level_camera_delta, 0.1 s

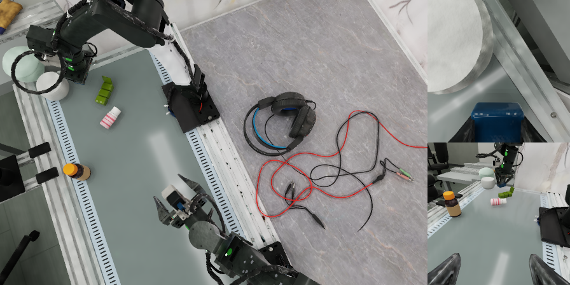R -117 738 62, -67 24 71, 72 -1 69, 81. L -445 835 442, -32 95 5, 18 1 98, 43. Camera 876, 0 97 25, 100 0 0

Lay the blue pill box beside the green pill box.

R500500500500500500499 L530499515501538501457
